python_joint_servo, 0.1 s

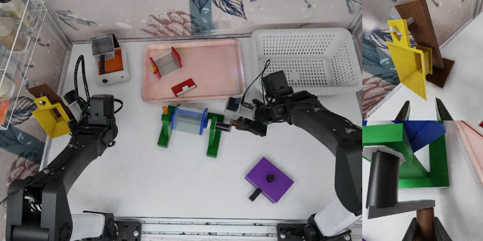R joints 18 102 64 -34 -32 -55, 331 -110 85, 9 59 -81, 98 -22 -5, 20. L joints -4 84 43 -13 -55 -26, 327 418 142, 39 79 -47, 75 -57 -34, 32. Camera -11 7 905, 40 8 -91, 2 -100 -8
right.servo_j([0.306, 1.779, 1.125, -0.599, -0.555, -0.952])
right.gripper.move(0.020)
left.servo_j([-0.064, 1.468, 0.751, -0.224, -0.962, -0.456])
left.gripper.move(0.032)

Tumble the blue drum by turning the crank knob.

right.servo_j([0.294, 1.726, 1.242, -0.723, -0.563, -0.967])
right.gripper.move(0.000)
